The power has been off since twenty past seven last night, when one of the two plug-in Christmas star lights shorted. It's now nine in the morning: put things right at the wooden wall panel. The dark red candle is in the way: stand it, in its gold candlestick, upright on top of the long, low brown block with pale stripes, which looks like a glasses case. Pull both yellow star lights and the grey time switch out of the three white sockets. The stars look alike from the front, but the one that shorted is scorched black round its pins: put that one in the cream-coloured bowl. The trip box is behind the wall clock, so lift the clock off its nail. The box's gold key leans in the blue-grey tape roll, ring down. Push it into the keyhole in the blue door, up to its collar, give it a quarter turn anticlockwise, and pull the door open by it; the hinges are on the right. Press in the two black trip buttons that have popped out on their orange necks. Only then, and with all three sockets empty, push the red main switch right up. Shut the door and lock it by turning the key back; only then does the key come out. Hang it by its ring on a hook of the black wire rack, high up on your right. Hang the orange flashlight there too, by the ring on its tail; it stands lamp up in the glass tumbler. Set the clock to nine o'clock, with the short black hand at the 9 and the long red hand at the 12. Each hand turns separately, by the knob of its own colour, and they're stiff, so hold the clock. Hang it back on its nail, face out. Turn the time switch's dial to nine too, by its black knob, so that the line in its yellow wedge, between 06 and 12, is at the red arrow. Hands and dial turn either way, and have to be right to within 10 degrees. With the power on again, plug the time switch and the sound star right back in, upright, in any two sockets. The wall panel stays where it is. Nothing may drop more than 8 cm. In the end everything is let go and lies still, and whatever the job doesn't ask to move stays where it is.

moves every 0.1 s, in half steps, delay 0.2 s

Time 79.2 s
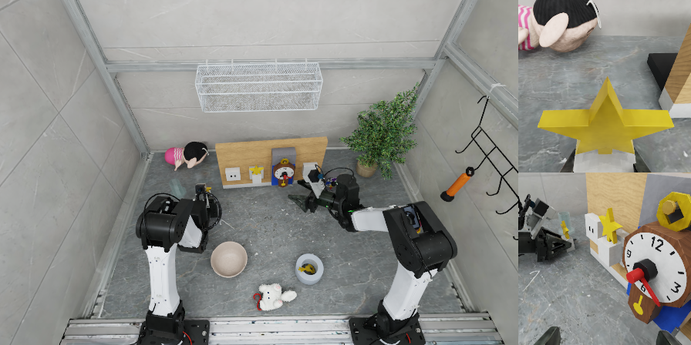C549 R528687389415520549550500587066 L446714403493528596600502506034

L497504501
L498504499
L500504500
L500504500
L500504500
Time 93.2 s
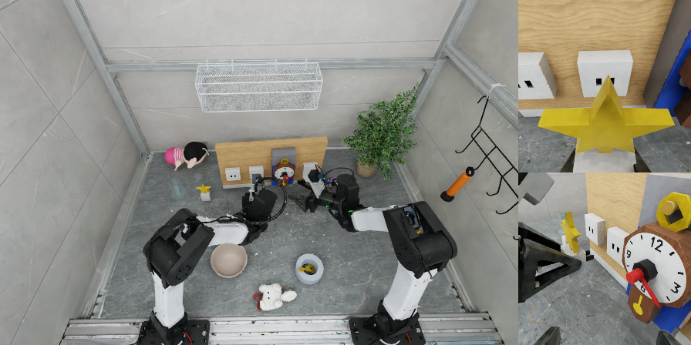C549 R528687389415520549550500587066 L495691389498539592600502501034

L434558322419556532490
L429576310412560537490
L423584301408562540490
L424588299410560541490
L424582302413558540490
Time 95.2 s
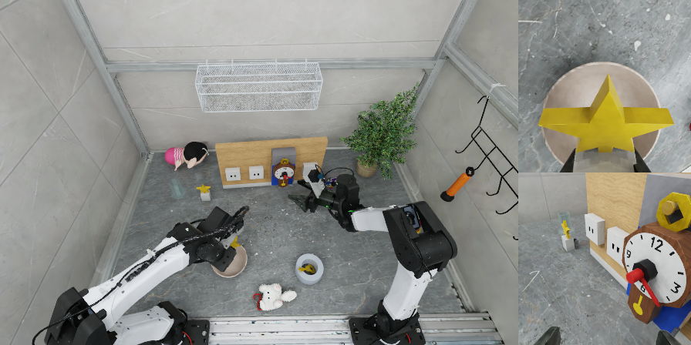C549 R528687389415520549550500587066 L474696332518595526580501439034

hold
L501518505
L502534508502498501490
L502550508
L500566504
L499566502
L500560504
L501554505
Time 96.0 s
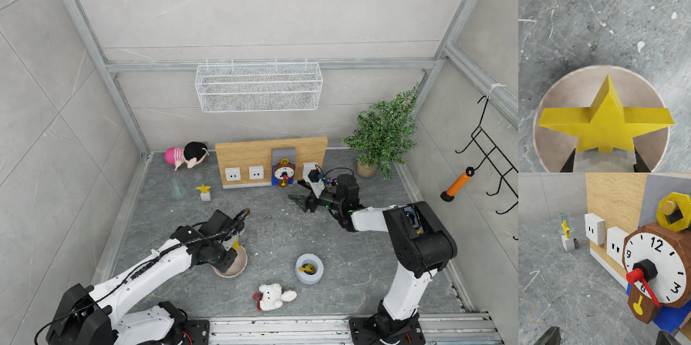C549 R528687389415520549550500587066 L474703332518595526580501440034

L501554505
L500542504
L499530502
L497520501
L494518499
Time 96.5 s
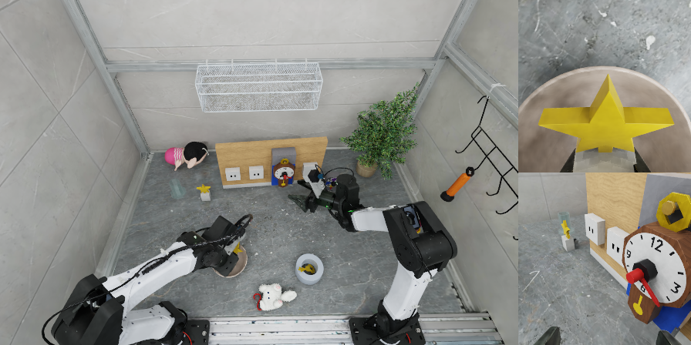C549 R528687389415520549550500587066 L475709333519594527580501440034

L493520496
L492520493
L492518493
L495512497
L498506499
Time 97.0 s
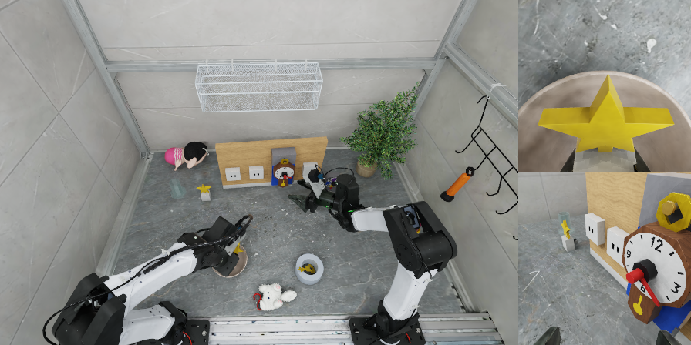C549 R528687389415520549550500587066 L475711333519595527580501440034

hold
hold
hold
L498500499500498500514
L498500499500498500513
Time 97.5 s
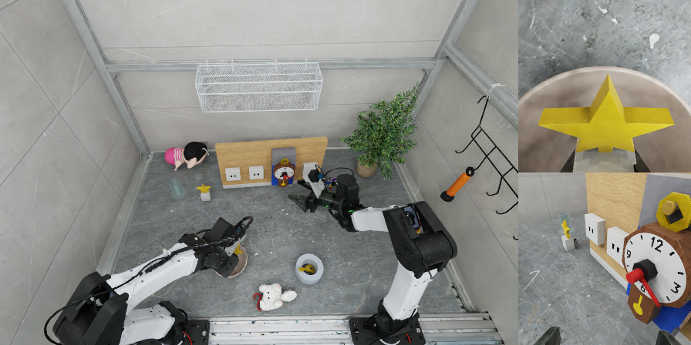C549 R528687389415520549550500587066 L475711333519595526580501440036

L498500499500498500509
hold
hold
hold
R517508487499498497500 L500474500
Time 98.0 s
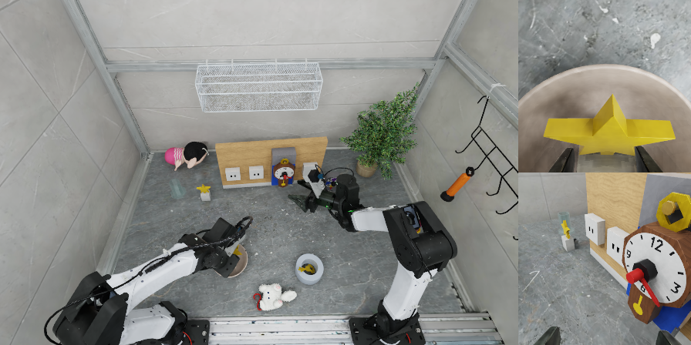C549 R528687389415520549550500587066 L475711333519595527580501440046

R536516474499494495500 L498450499
R562530444496488491500 L502418501
R585534420497482489500 L508394507504498498500
R583528419500478493500 L516406516511494497500
R568524426500472496500 L519428523515490497500
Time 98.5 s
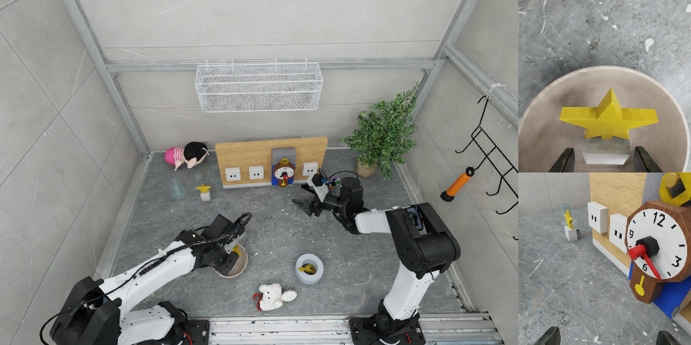C549 R537691383415525547548500588066 L476702334520594528581501441046

R549524450500468500500 L538454542527484493510
R543524465497468505500 L556462567541476489510
R524514474497474505500 L579462599557468482513
R508508482497482505500 L594460621569462477508
R499502478497486505500 L600456636576458472511
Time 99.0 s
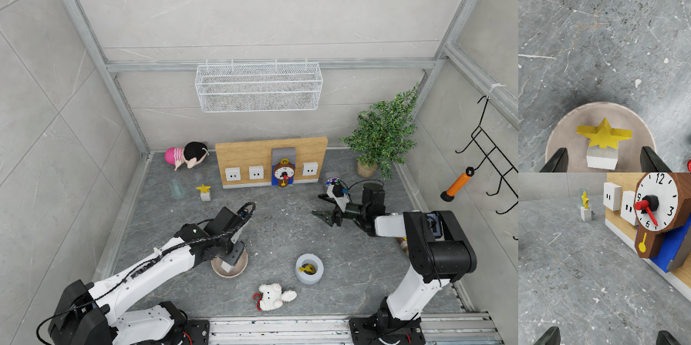C549 R549695378411525537538498593066 L483694341519587545585508448059

R498500483497490505500 L599450637580456470508
R498502487495492504500 L598442639583454467512
R499502490495494504500 L598434639587454465508
R500502493495496501500 L601422638589454461511
L603406638593454459508
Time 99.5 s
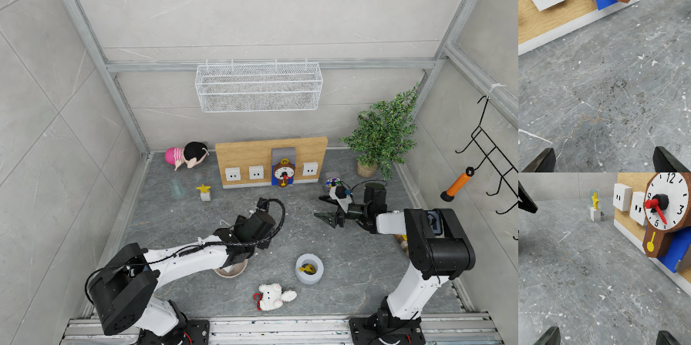C549 R549696376408524532532499595066 L501695363512560579594518472078

L596396626590458459510
L586398612584462463507
L562408584571468469507
L548418565559474474500
L524434535540482482500
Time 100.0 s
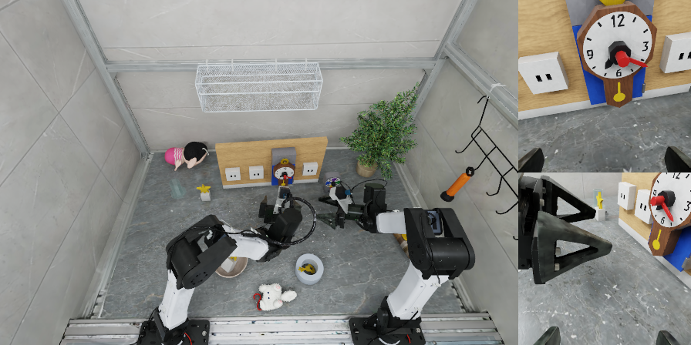C549 R549696375408524530531501595066 L520690387498516599600509500093

L512448516525490489500
L503464502515494495500
L506476501509498496500
L508482502505500499500
L511488502
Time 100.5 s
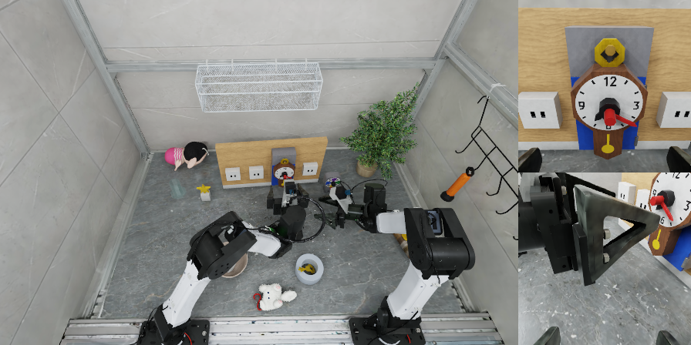C549 R549696375408524530531501595066 L522683391491500600600501509094

L511492502
L509498501
L505504499
L503506499
L502504501
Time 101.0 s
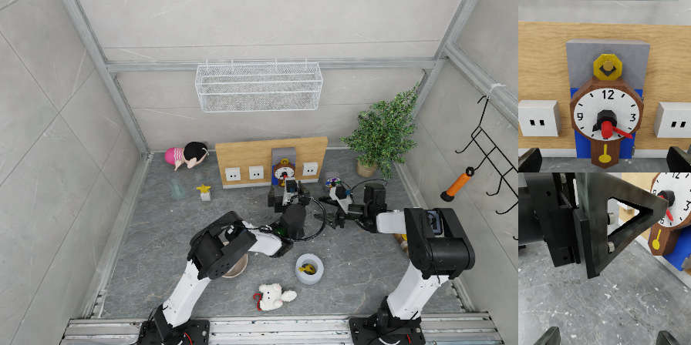C549 R549696375408524530531501595066 L523681391491498600600500509094

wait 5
L496504523
L493508544
L491508564
L488508574500500504500
L489502572
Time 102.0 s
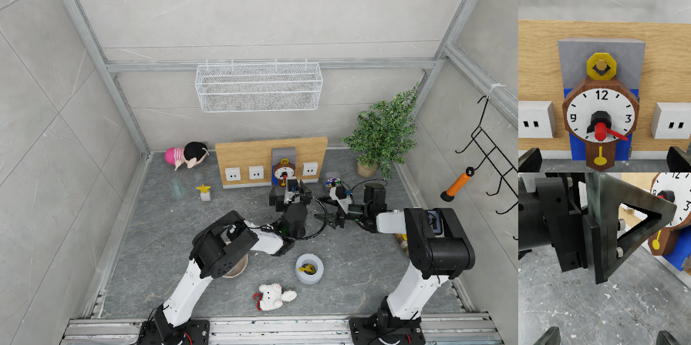C549 R549696375408524530531501595066 L524682395491498600600500509094

L497498565
L502500540
L504502521498504503500
L502508508498504503500
L499508506
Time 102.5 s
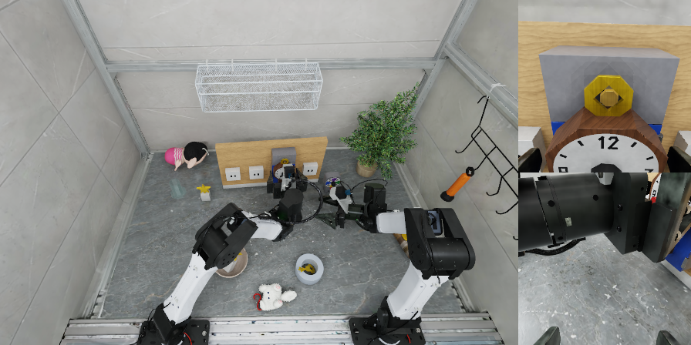C549 R549696375408524530531501595066 L522681406490497599599499510094

L499506506
L500504504
L500502504
L498502503
L496502502
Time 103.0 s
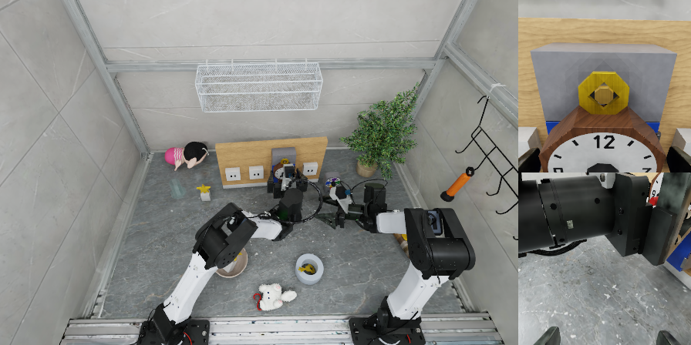C549 R549696375408524530532501595066 L523682406492498600600500509094

L496502502
hold
hold
L500500500500500500491
L500500500500500500491
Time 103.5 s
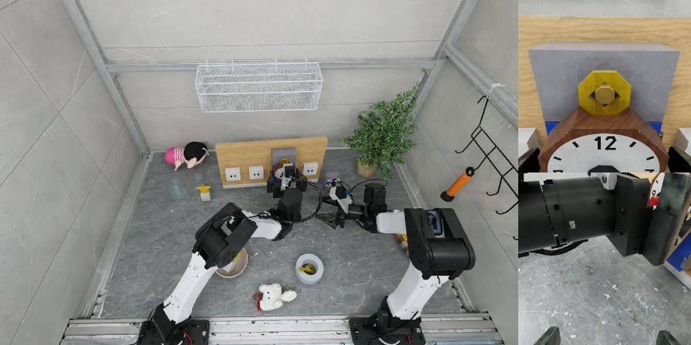C549 R549696375408524530532501595066 L522682406492498600600501508094

L500500500500500500482
L500500500500500500482
L500500500500500500482
L501500498500500500485
L500498500500500500491
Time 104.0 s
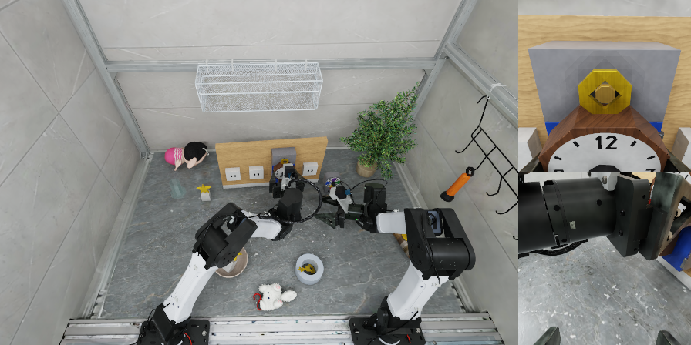C549 R549696375408524530532501595066 L522682407491498600600501509076

L500500500500500500491
L500500500500500500491
L500500500
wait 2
L501498494488500500490
L502498489478500499490
L501498482466500499490
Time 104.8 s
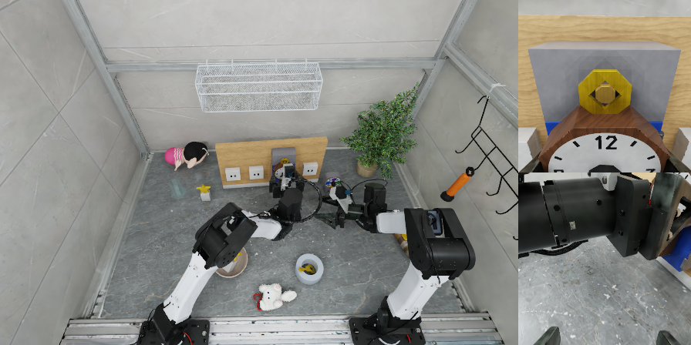C549 R549696375408524530532501595066 L522682407491498600600500509076

L499496481459500499490
L497498482466500499490
L498498480466500499490
L499496478464500498490
L498496480469500498490
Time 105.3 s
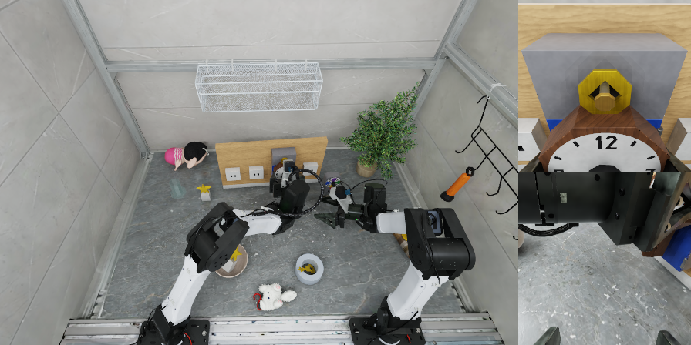C549 R549696375408524530532501595066 L522682405491516598600502509076

L498496476467502497490
L499496474465504496490
L498496476471504497490
L499498478479504497490
L498498483488504498490
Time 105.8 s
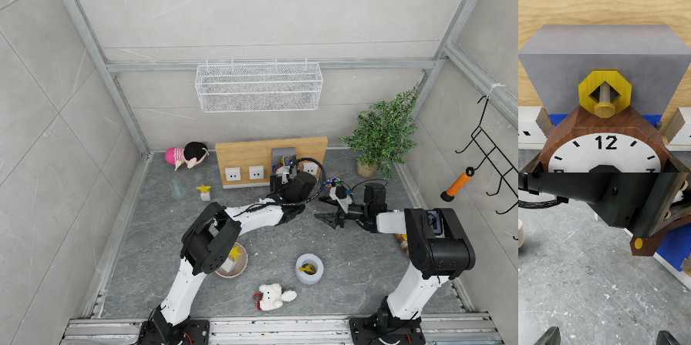C549 R549696375408524530532501595066 L522681404489533594599503510076

L497498485492502498490
L497498485494502499490
L497498485494502499490
L496498486
L496500491
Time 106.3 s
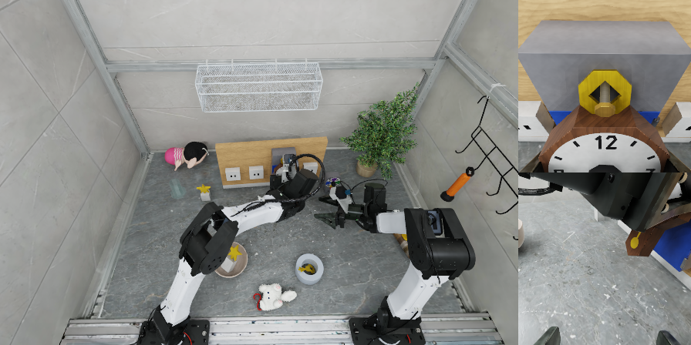C549 R549696375408524530532501595066 L522681403491537592600501509076

L499500495
L498500496
L498500496
hold
hold
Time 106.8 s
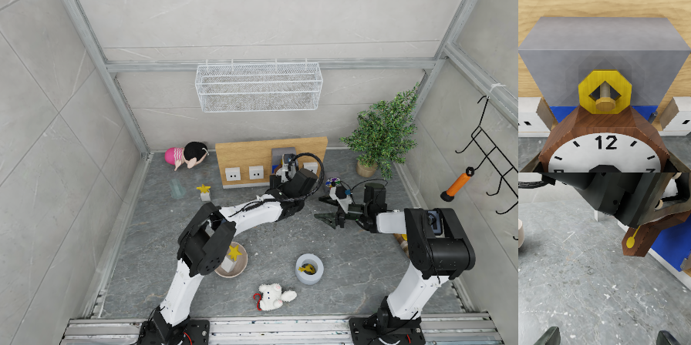C549 R549696375408524530532501595066 L522681402493539592600501507076

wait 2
L497496501
L497492501
L498486499
L498482499
L500478500
L499472502
L501468503
